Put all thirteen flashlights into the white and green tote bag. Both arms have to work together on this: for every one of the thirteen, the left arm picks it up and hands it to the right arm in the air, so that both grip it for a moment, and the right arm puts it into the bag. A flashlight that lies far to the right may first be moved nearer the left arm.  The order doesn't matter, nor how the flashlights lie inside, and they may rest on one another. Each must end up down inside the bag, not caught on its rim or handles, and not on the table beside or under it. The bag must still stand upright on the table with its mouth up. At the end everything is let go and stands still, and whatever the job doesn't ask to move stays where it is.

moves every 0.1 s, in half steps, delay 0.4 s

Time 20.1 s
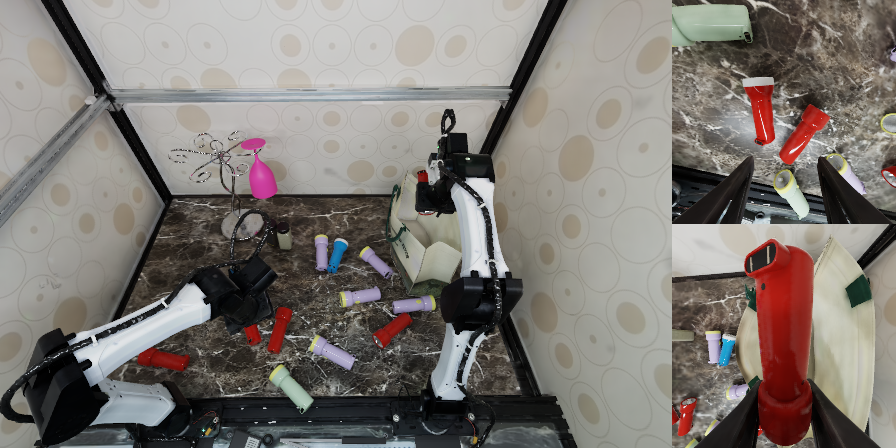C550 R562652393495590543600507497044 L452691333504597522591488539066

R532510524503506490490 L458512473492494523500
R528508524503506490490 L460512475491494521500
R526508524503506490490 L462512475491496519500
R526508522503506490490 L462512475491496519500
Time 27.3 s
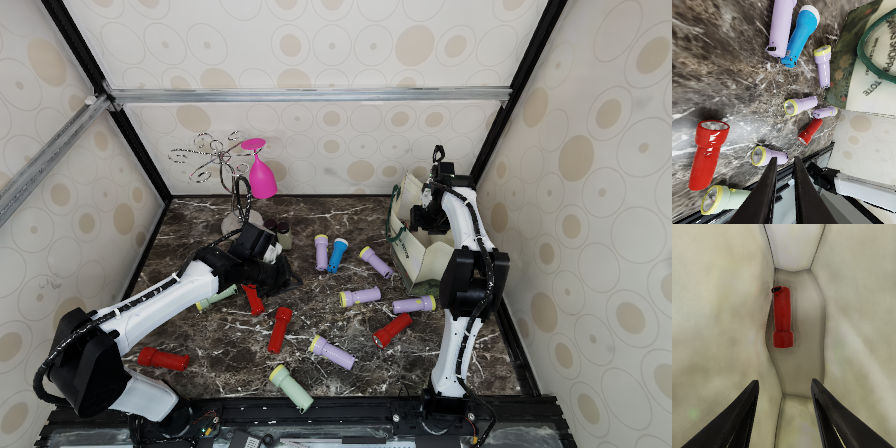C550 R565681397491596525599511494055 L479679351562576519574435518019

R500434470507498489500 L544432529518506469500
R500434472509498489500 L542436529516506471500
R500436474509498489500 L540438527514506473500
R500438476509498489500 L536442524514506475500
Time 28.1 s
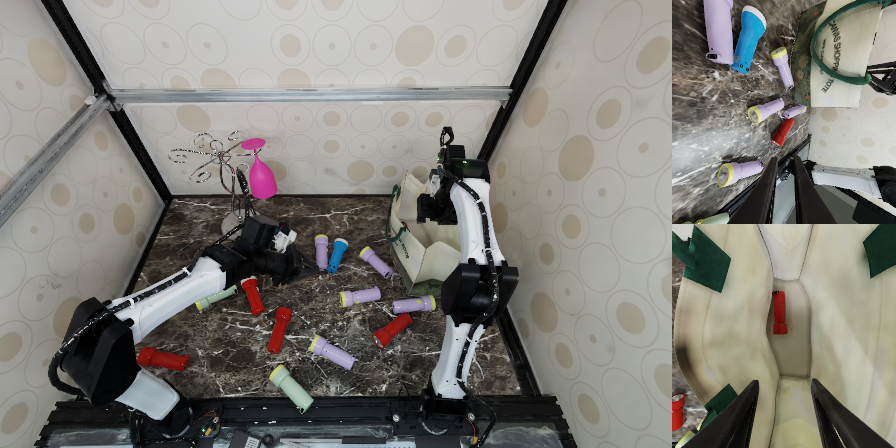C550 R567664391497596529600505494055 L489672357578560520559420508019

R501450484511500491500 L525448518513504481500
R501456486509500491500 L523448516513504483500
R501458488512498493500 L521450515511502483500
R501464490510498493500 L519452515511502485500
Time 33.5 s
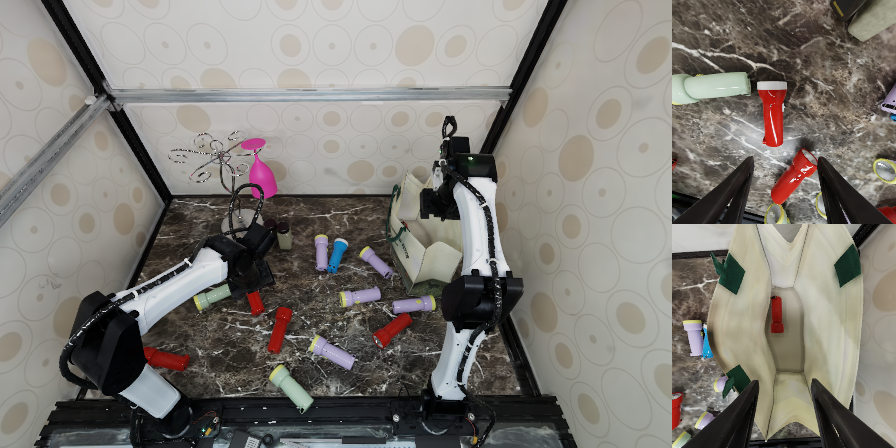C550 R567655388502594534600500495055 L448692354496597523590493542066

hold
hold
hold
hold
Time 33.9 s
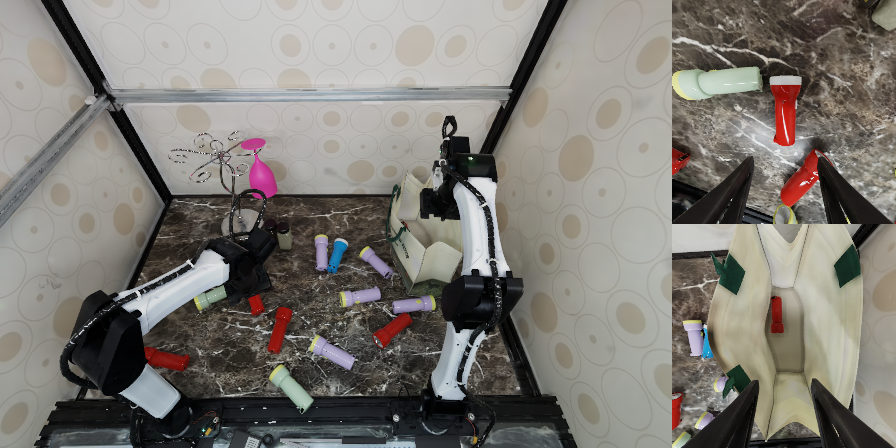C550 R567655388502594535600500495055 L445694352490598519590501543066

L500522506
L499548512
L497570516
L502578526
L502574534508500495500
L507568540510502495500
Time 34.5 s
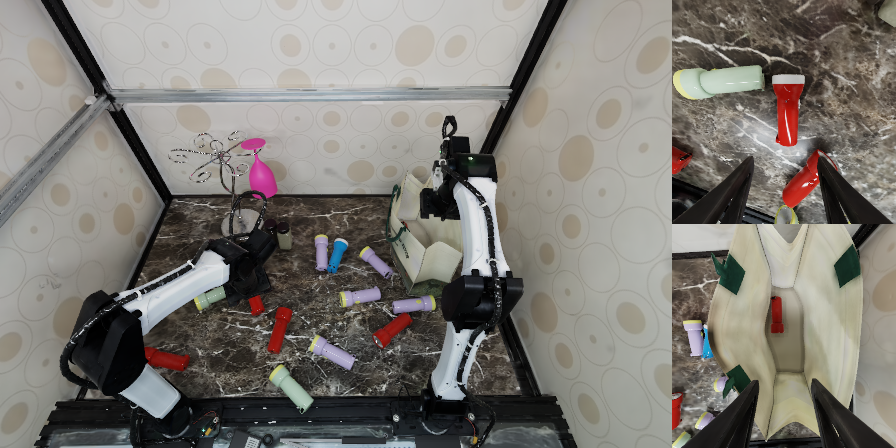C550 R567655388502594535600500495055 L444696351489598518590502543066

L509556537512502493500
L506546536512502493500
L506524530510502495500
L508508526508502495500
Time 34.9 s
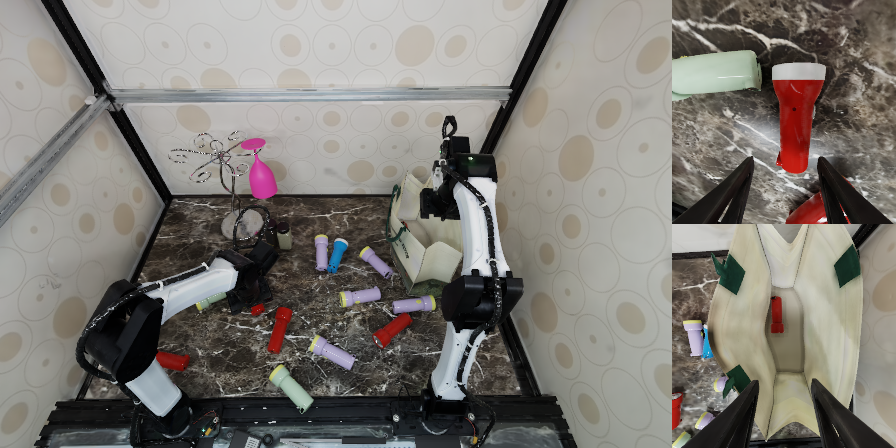C550 R567655388502594535600500495055 L443709351487598515590505544066

L508498522508502495500
L505496518506502498500
L503496514506502498500
L503496512
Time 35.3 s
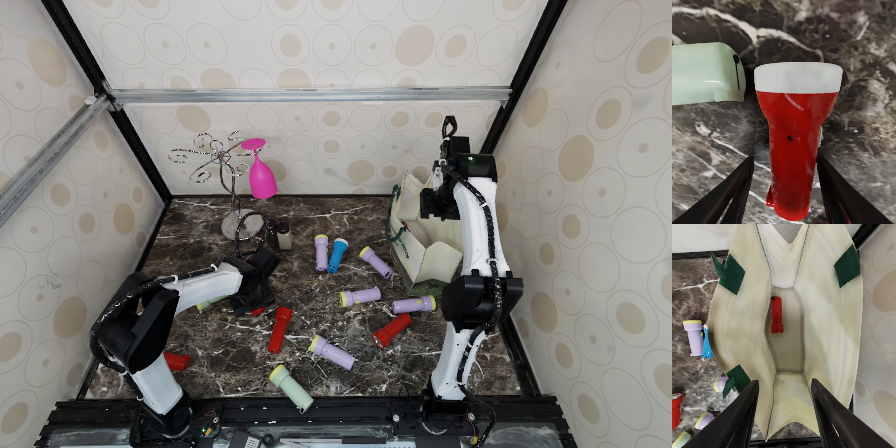C550 R567655388502594535600500495055 L443717353488598516590504544066

L503498512504502498488
L501498508502502498488
L500498504502502500494
hold
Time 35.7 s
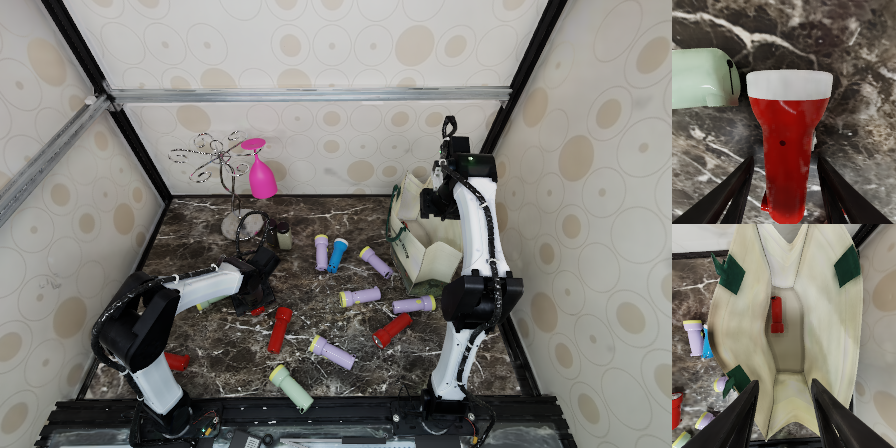C550 R567655388502594535600500495055 L443717354489598518590502544066

hold
hold
L502498500500500500464
L502498500500500500464
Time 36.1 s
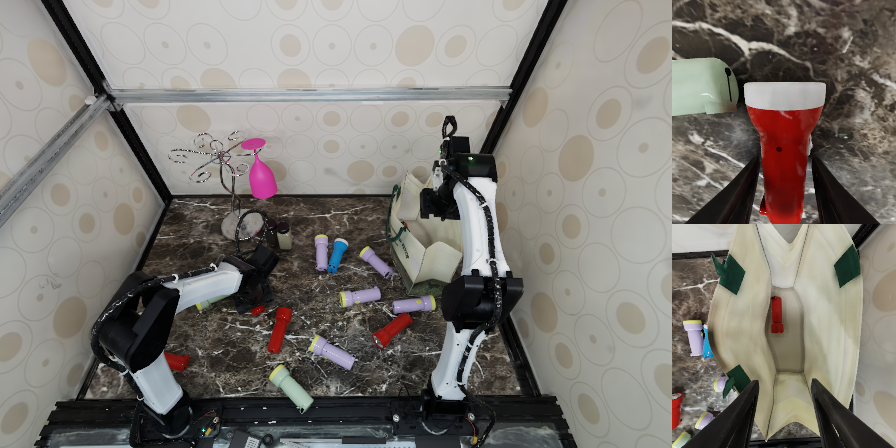C550 R567655388502594535600500495055 L443717355490598519590501543055

L500498500500500500481
L500498500500500500485
L500498500500500500485
L500498500500500500485
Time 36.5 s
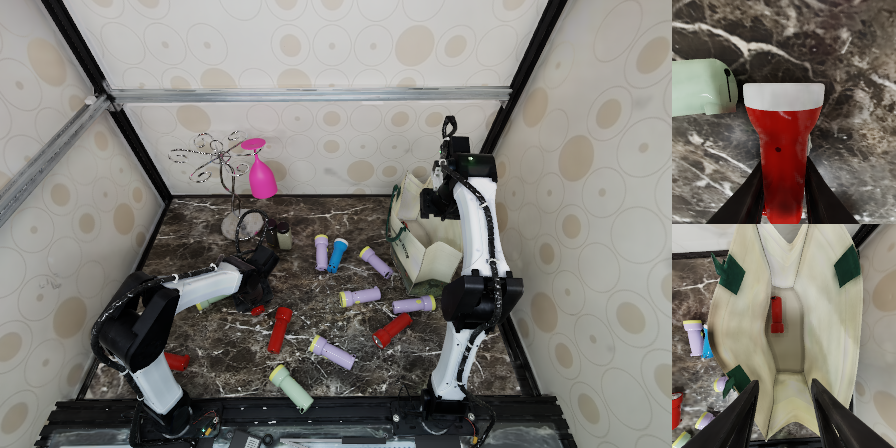C550 R567655388502594535600500495055 L443717355490597520590501543036

L502466496
L504434494
L520396497501502490490
L538366499504506478490
L558376504506512466490
L570402499501516458490
L578430495497522454490
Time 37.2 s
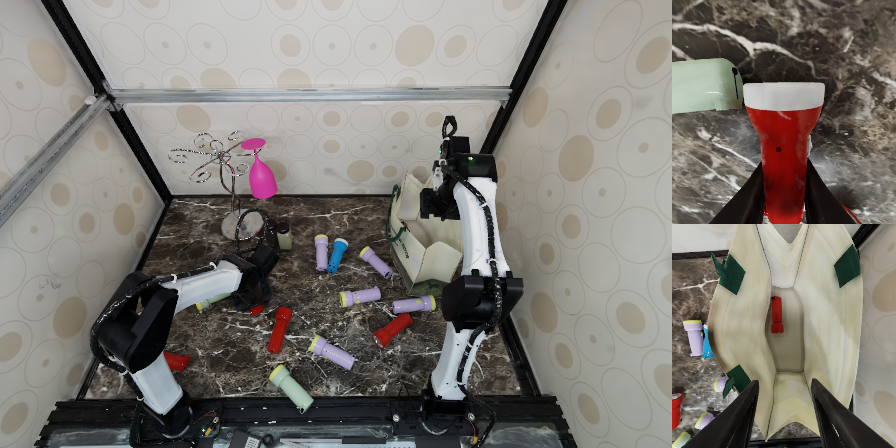C550 R567655388502594535600500495055 L443713355489598518590503543034

L582440498497524450490
L589434506502524446490
L593424512508524443490
L596418519514522441490
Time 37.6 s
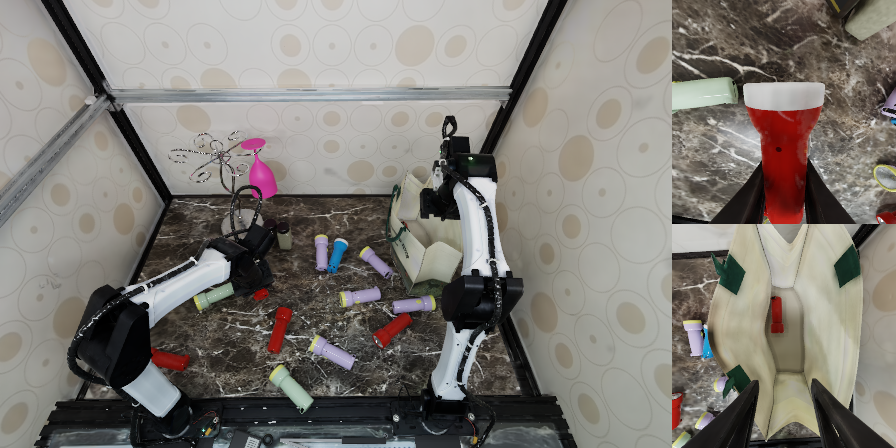C550 R567655388502594535600500495055 L450696358503597523591488539034

L598410525518522439490
L598404527520522436490
L600400529522522436490
L600396529524522434490
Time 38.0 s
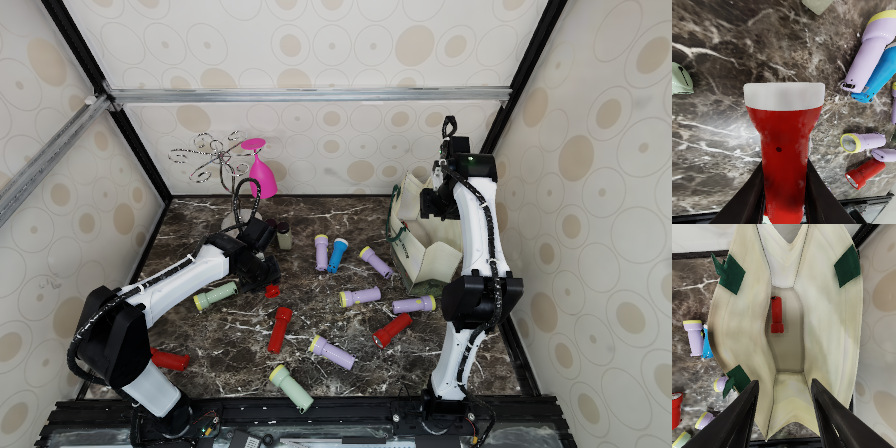C550 R567655388502594535600500495055 L460691357525595519590471531034

L600392529525522434490
L600390529525520432490
L600388527525520432490
L600388525525520432490
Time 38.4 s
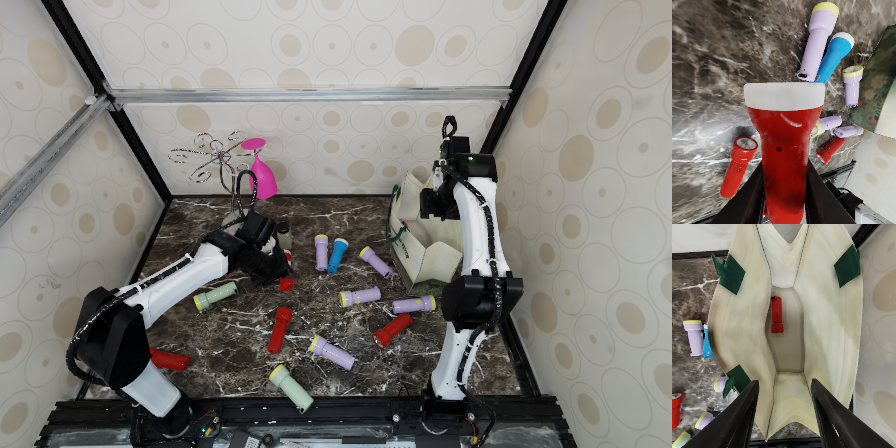C550 R567655388502594535600500495055 L471685360547586519583450523034

L600394523525520434490
L601400517525520434490
L599408515524520436490
L595414513524520436490
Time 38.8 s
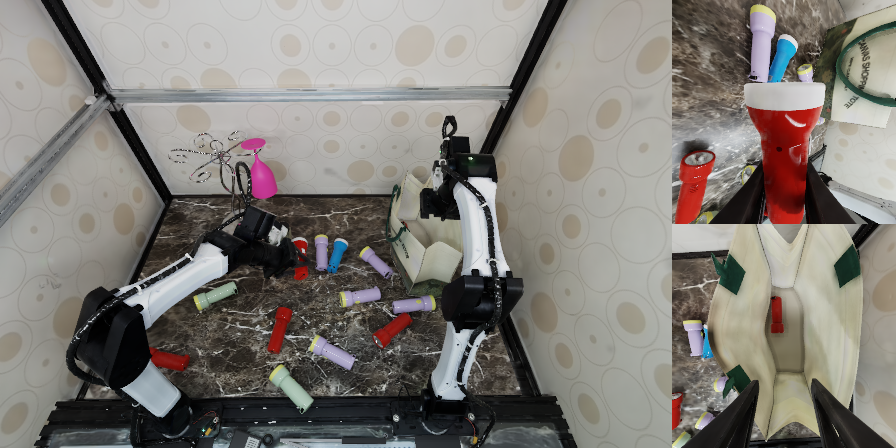C550 R567655388502594535600500495055 L482675364568570522569429513034

L593408514526520436490
L589402512528520436490
L587394508529518434490
L562410502526516448490
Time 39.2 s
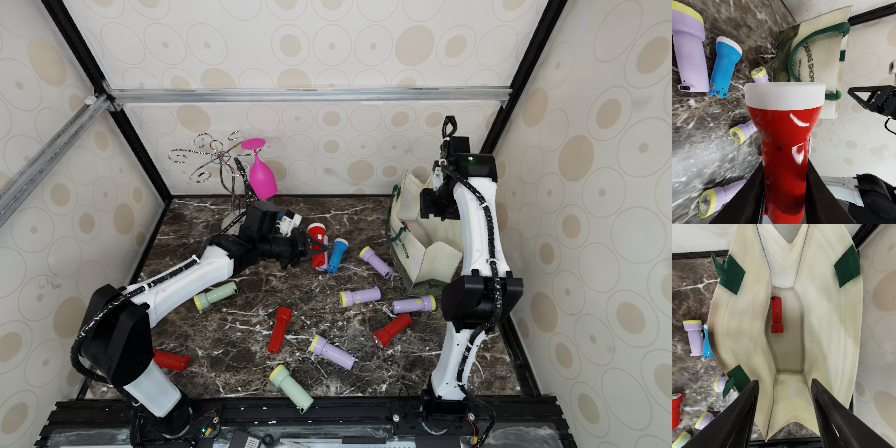C550 R567655388502594535600500495055 L495666367584548524549413502034

L538426493521514462490
L517438489516512475490
L509450487515510481490
L509460487513510485490
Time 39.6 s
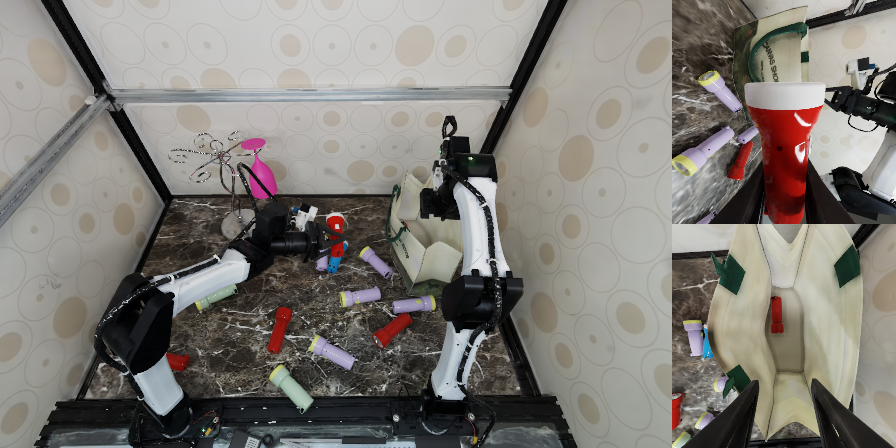C550 R567655388502594535600500495055 L507659371594525523527404494034

L509464487511510487490
L507472487511508489490
L505478492510506493490
L504486494506504496490
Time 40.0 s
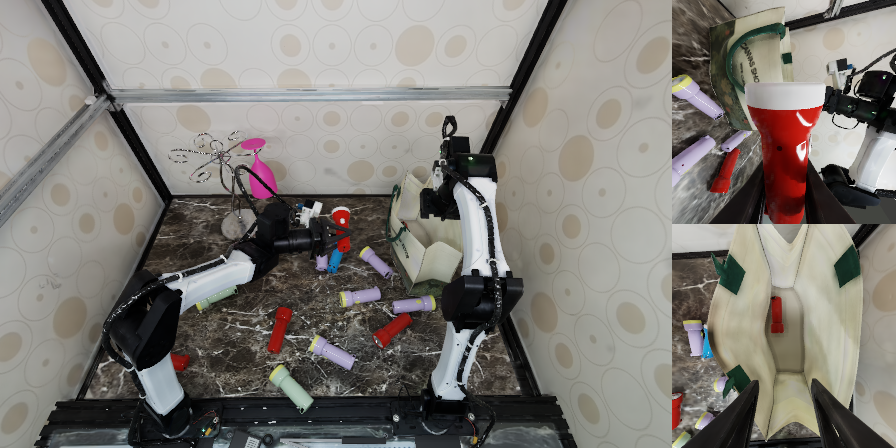C550 R567655388502594535600500495055 L509655372596516523519402491034

L502494498
hold
hold
hold
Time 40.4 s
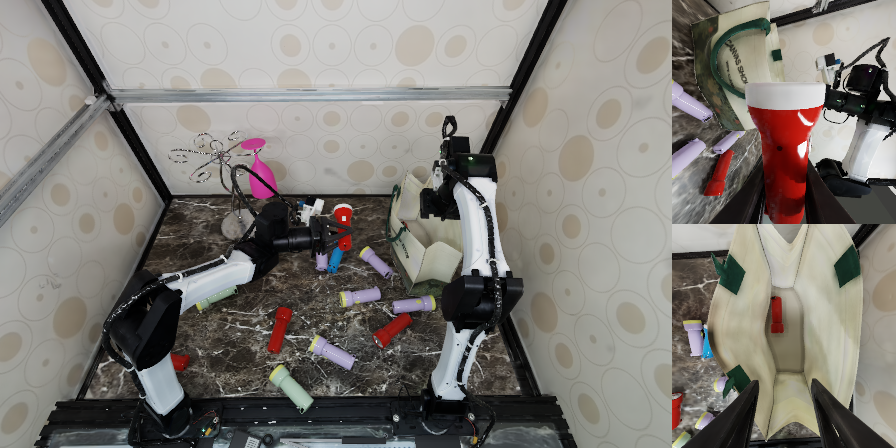C550 R567655388502594535600500495055 L510651370597511520514402486034

hold
R478486498505496512519
R456474497510494525519
R435460494517490537511
R421446491521490545500
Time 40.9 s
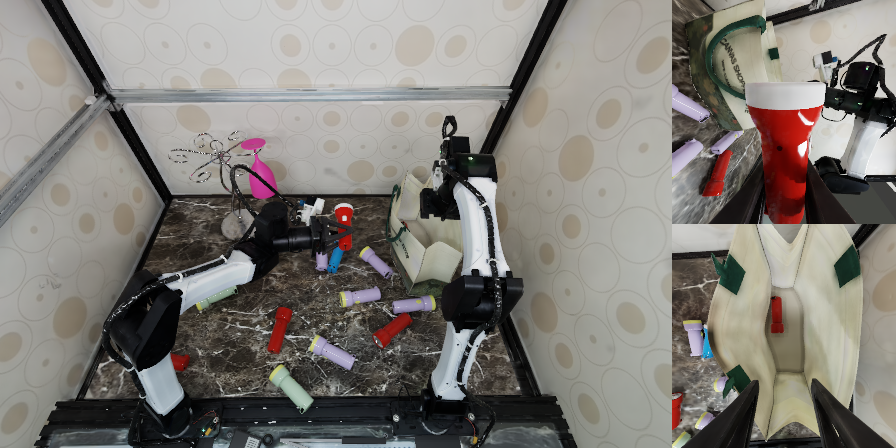C550 R567655388502594535600500495055 L510651370598510519513402485034

R411438490526488550500
R405440493526488552500
R401450495520488555500
R400454499518486555500
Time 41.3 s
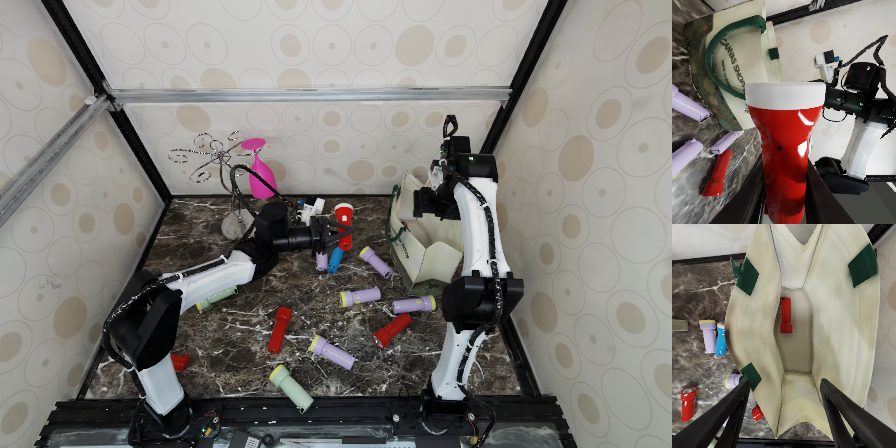C550 R562653388492593537600509497074 L510651370598510519513402485034

R398460499512486555500
R398464497508484556500
R397470493504482554500
R397476491498482554500
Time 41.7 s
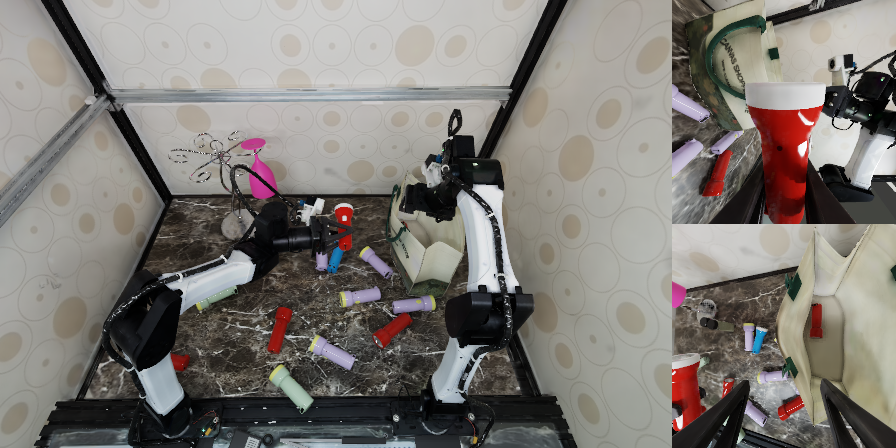C550 R550646386470585544595532503074 L510651370598510519513402485034

R399484489494480553500
R399486487490480553500
R401494491489480549500
R403500495489482545500
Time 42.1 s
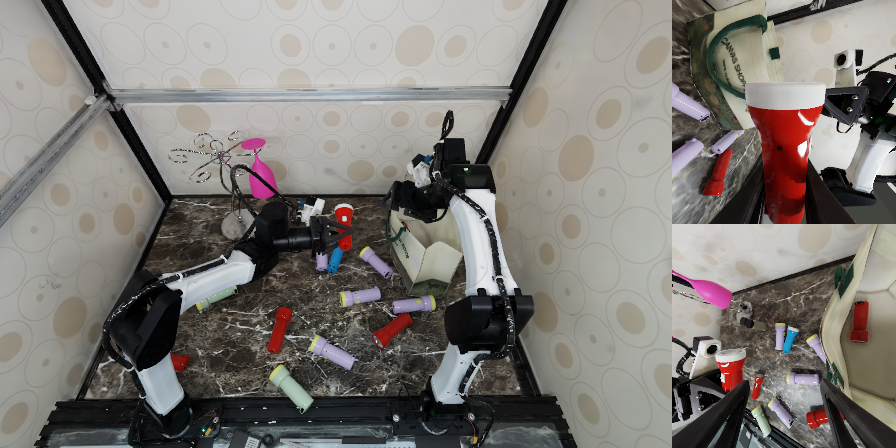C550 R536644385448575542584553509074 L510651370598510519513402486034

R412508502492486535500
R424512509496490526500
R439514514499492520500
R459510515501496514500
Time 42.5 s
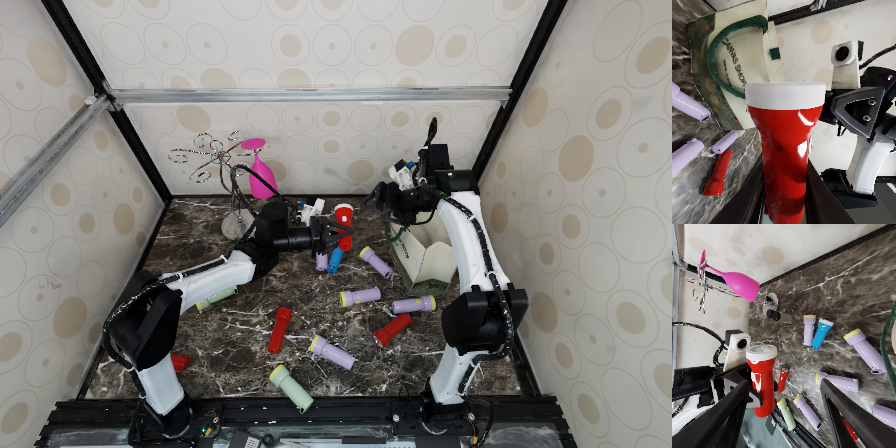C550 R523645383430564532570571510074 L510651370598511519513402486034

R467512516501498510500
R469516516501498508500
R469522514498498506500
R471524512498498506500
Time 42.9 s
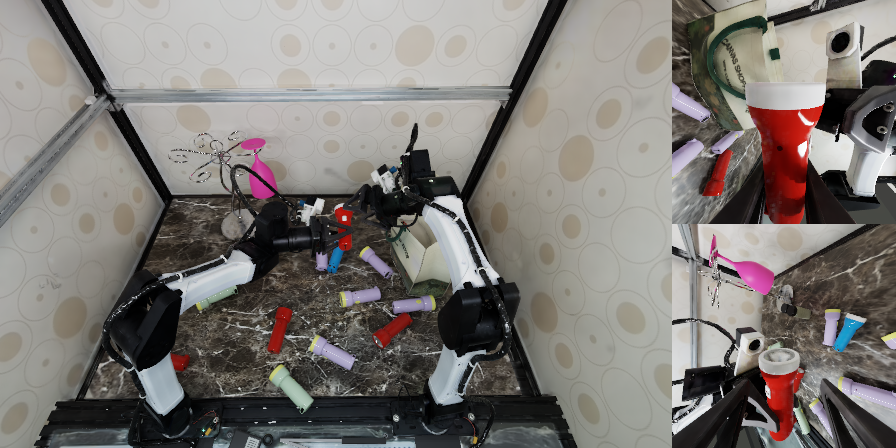C550 R512647383423557527562578511074 L510651370598510520513402486034

R475526514
R477526514
R477524514
R479524513
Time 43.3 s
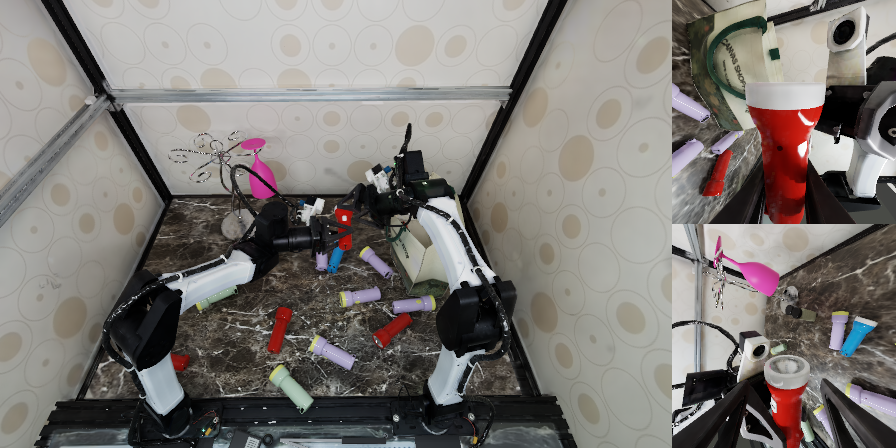C550 R509647384421555527560579512074 L510651370598510520513402486034

R485524513
R491522513
R495522510
R495522508
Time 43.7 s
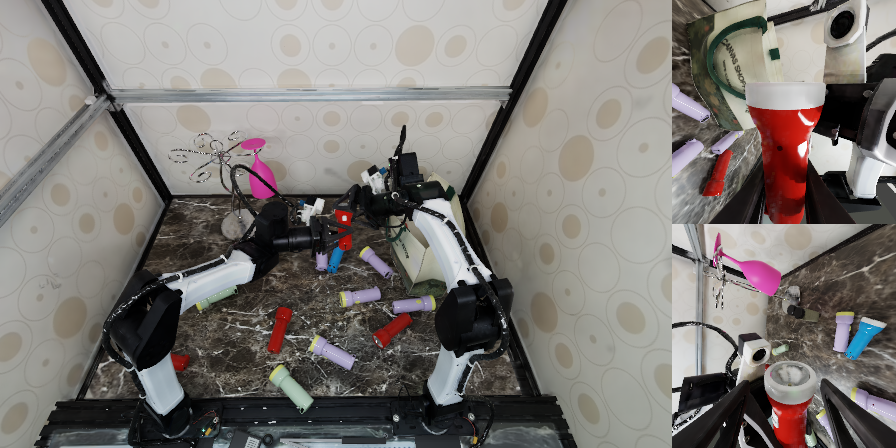C550 R506648385420554527558580512074 L510651370598510520513402486034

R495522508
R495522508
R497518508498498500460
R496510504500498500460
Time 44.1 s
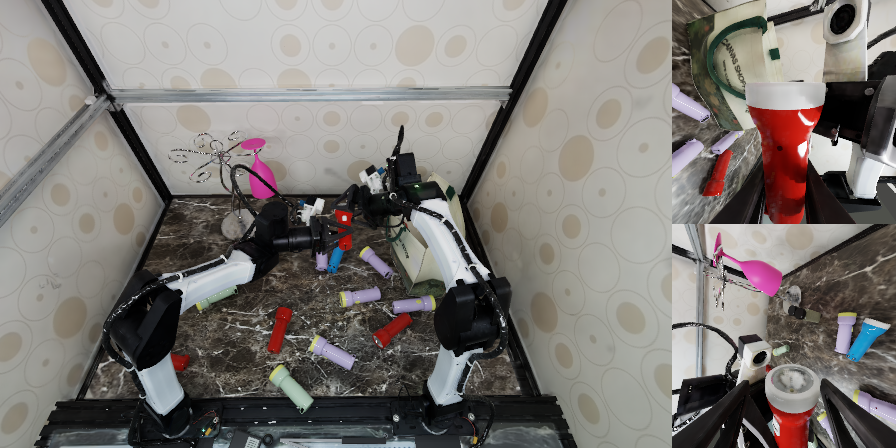C550 R505648385420553527558581512074 L510651370598510520513402486034

R498504502500498500478
R498500500502500500486
R498500500502500500486
R498500500500500500486
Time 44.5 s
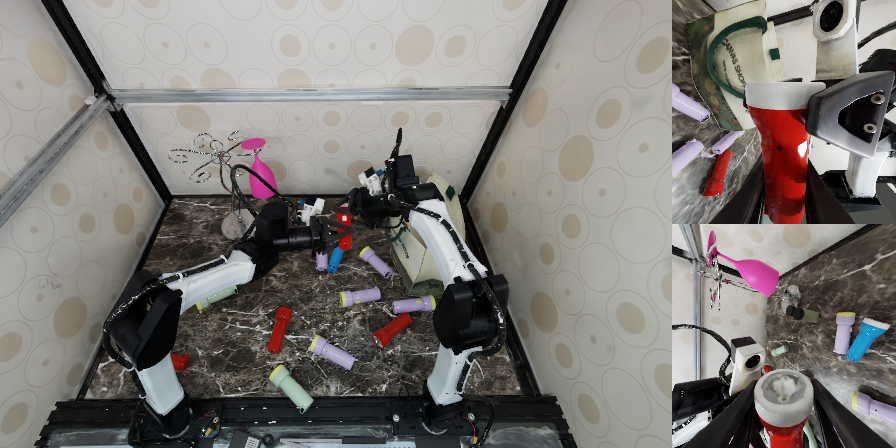C550 R505651386420554527558581511051 L510651370597511520513402486034

L500496498
L500496496
L500496496
L500496498
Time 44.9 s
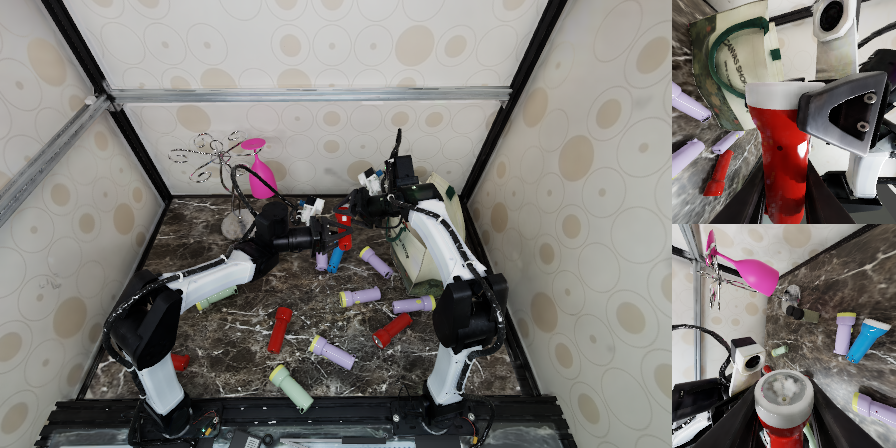C550 R505651387420554526558581511047 L510651370597511520514402486034

L500496498
L500496498
L500496498
L500496498
L500496498
L500496498
hold
L500496498
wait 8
L500498498502500500515
L500498498502500500514
L500498498500500500512
R508496501
R510492503 L496502502
R506492502 L496502502
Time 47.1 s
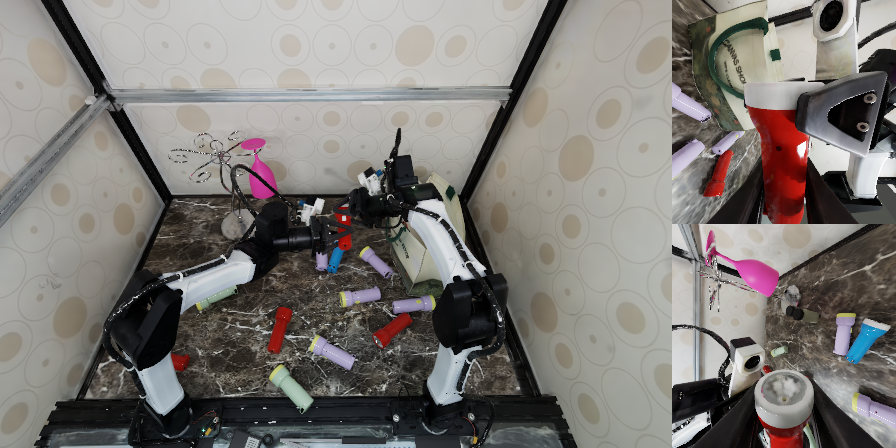C550 R504651386420554526558580512047 L510651370597510520513402485042

R526490506506502494490 L472500498498498500520
R543484511507504487490 L447498492498498502520
R559482516511504479490 L428512479497500512510
R565488516510504473490 L418532476496498522500
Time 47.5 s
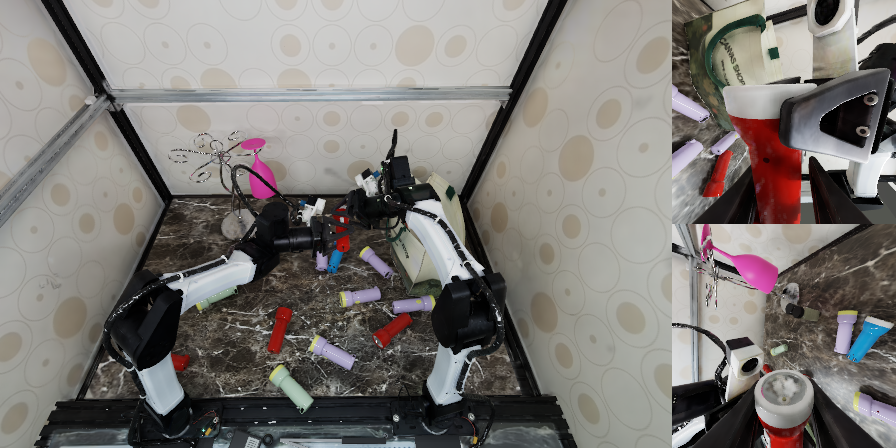C550 R503652386420555526559580511047 L511651370598510519513402485048

R569500511508504469490 L430564467491500539500
R569506507506504466490 L443592458487502551500
R571508507506504466490 L451610455482502559500
R571506507506504466490 L451618455480500564500
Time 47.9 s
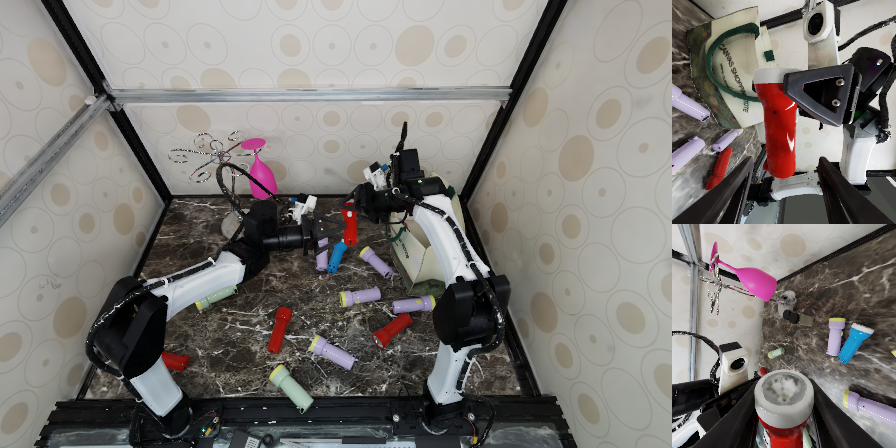C550 R509647389424557530563577513047 L504646368597509520513403481068

R573508507506504466490 L449612459482498565500
R575508509504504466490 L447602458486498565500
R575510509503504464490 L445594456488498565500
R575510509505504464490 L445594452489500567500
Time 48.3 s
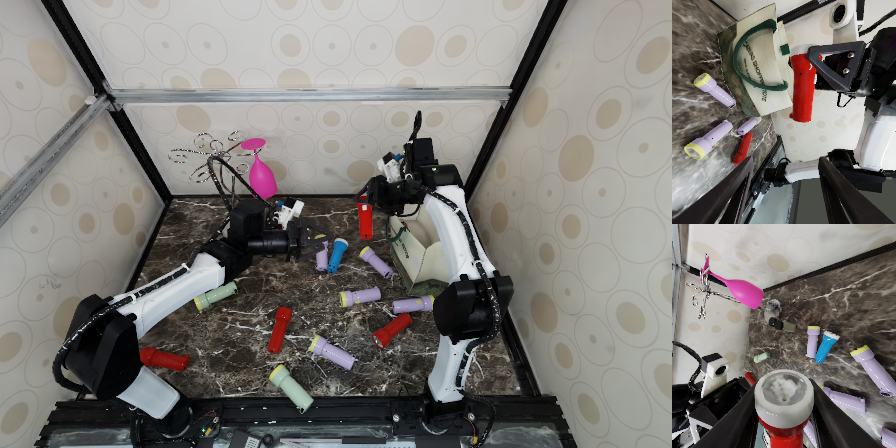C550 R520645392433565536573567514047 L496651362594527520531407481068

R575514507505504464490 L442592450489500567500
R575512507506504466490 L438592450489500567500
R577512511506504466490 L434592448487500567500
R577512515506506466490 L432588449487500567500
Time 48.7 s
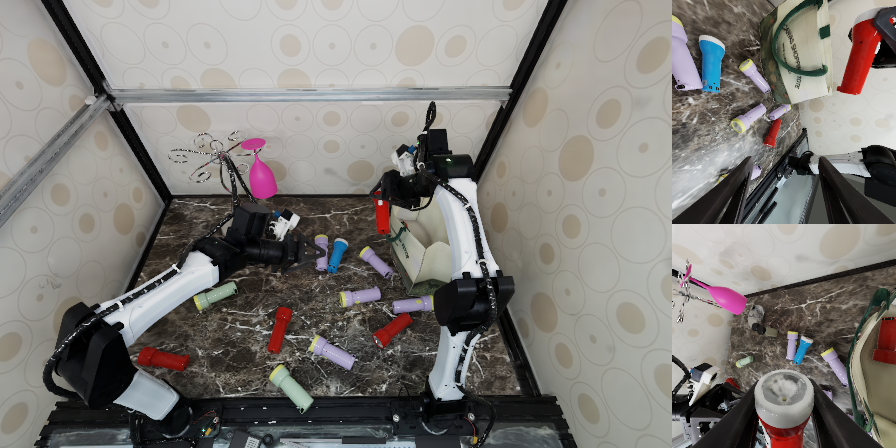C550 R530643395445572542583554514047 L490661357583552519555418484068

R577514515505506464490 L432584449487500569500
R575514515505506464490 L430584449487502569500
R575514515507504463490 L428586449487502569500
R577514517507504463490 L426590451485500571500
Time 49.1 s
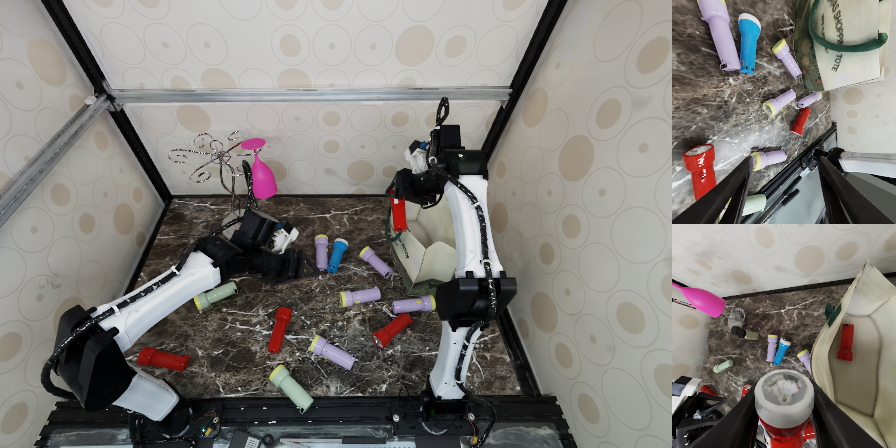C550 R542643396458578547590541513047 L484670351566573516575436484068

R557512512506502474490 L437576464486498557500
R553510514506502476490 L440574466484498555500
R547510517506502476490 L442568468486498551500
R547508517508502475490 L443566466486500551500
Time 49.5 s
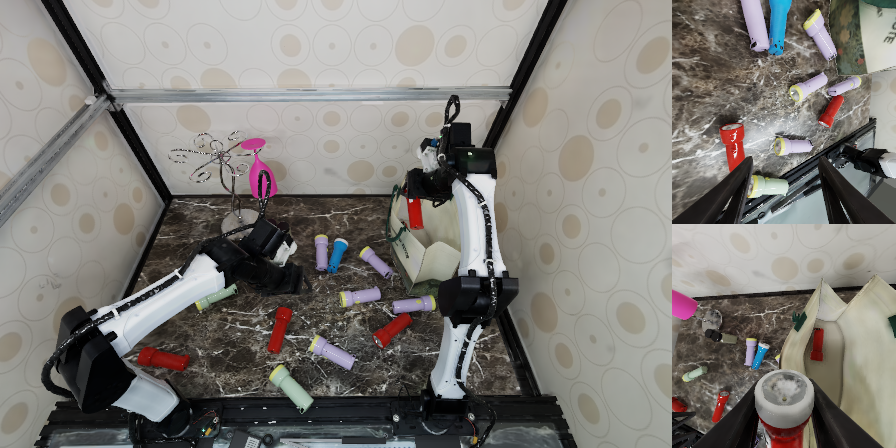C550 R552644399472581551596526511047 L478677344546588514588457482068

R537508513507502481490 L452556469487500541500
R535506512505502484490 L452552473487498539500
R531498510507502485490 L454548475487498537500
R531494510509502485490 L454550473487498537500
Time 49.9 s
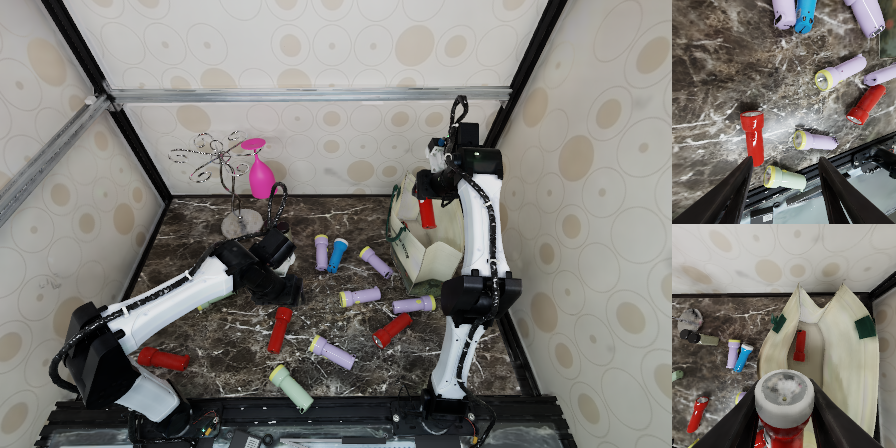C550 R560645400482582554598515510047 L473683340529595512595473482068

R529494510509502485490 L456550473485498537500
R529494508507502485490 L456548473486498535500
R526490506509502485490 L456546473486496535500
R526490506509502487490 L456544473486496535500
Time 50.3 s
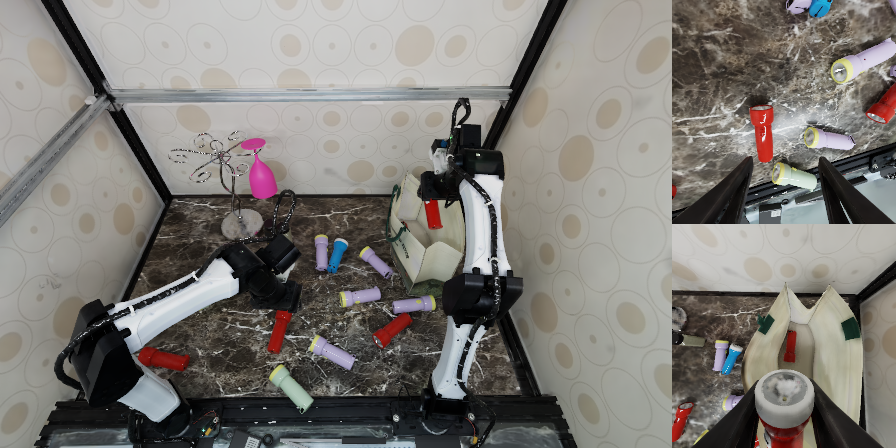C550 R564646401487583554599509509047 L471686338520597511597483481068

R522490504507502489490 L456542475486496533500
R516486501507500491490 L458540479486494529500
R512482501507500491490 L463534481488494525500
R510482501508500493490 L465532480488494523500
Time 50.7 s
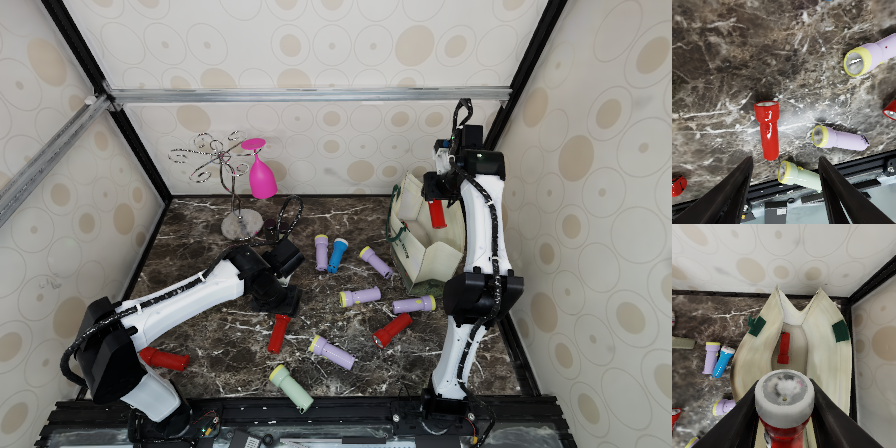C550 R567647402491583555600505508047 L470688336513599510597489480068

R508482499508500493490 L465532482488494523500
R508482499508500493490 L465532480488494523500
R506484500508500495490 L469528482489496521500
R504486498506500498490 L477520486493498515500
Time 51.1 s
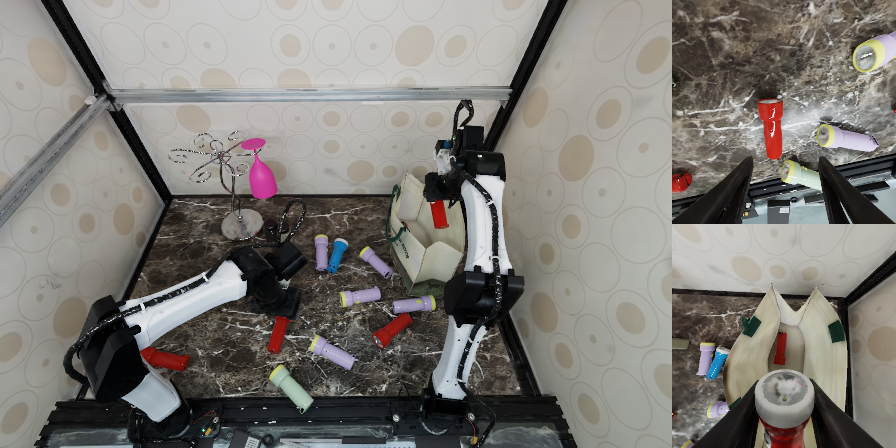C550 R568648403493583555600503508047 L469689336510599509598492480068

R504488496 L485512489497498508500
R502492498 L491508493
L498504498
R498504498
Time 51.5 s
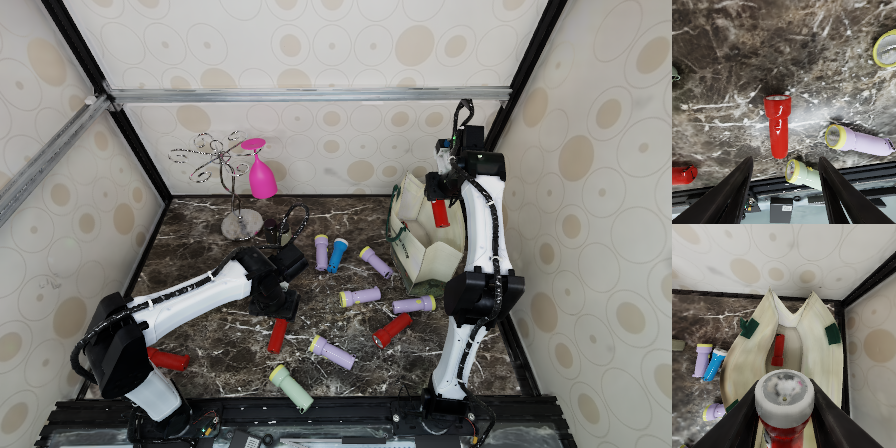C550 R569647403494582557600501508047 L466692335503600506598498482068

R498504500
hold
hold
hold
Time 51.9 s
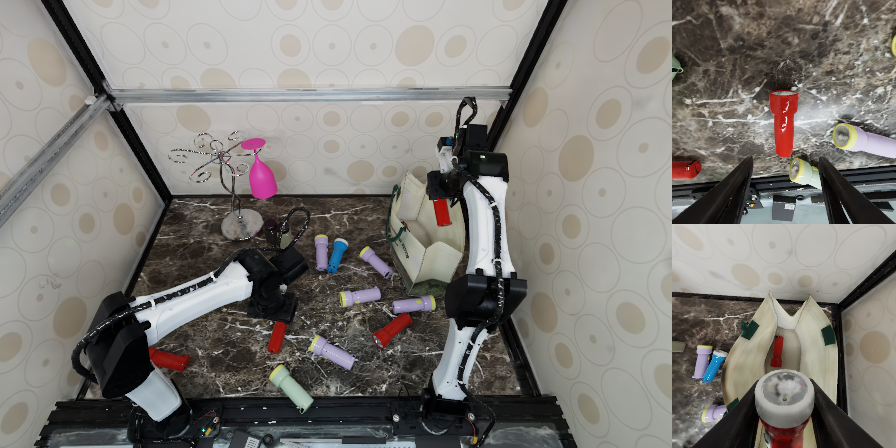C550 R569646403495581559600500508047 L465693334500600505598501482068

R500524496494500498490 L500524500
R502550494490502495490 L498548498
R505574490485502493490 L498570498498498500500
R505582490485502491490 L504576506
R508576495489500489490 L513574515504498494500
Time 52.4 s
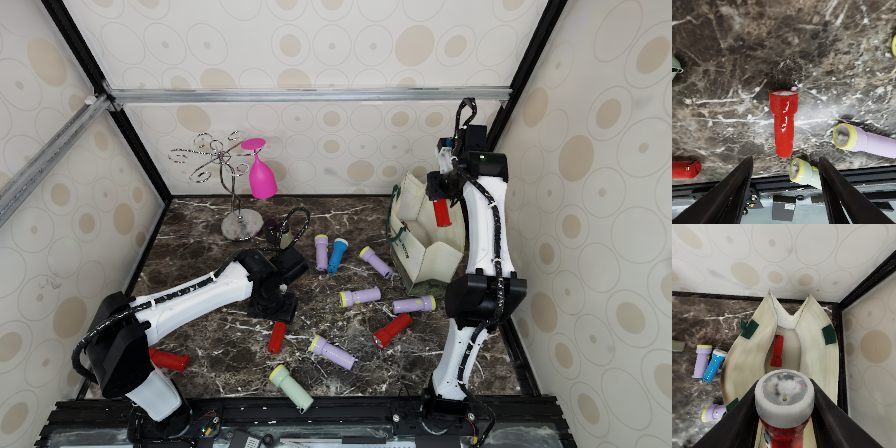C550 R569646403495581558600500508047 L464693334500600505598501482068

R506570498491500489490 L515572517505498492500
R504568498491500489490 L517558521507498489500
R504568498491500489490 L517548519507498491500
R504572496491500489490 L515526519507498491500
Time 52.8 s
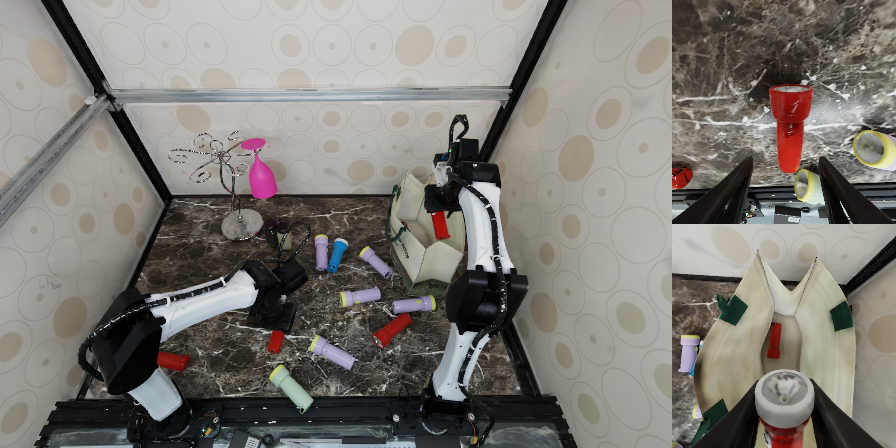C550 R571659400498587549600499507047 L462705331496600501598504482068

R504574494489500489490 L513510515505498492500
R504574494489500489490 L511500513506498494500
R504574494487500489490 L507498510504500496500
R504584494485500489490 L505498508502500496494
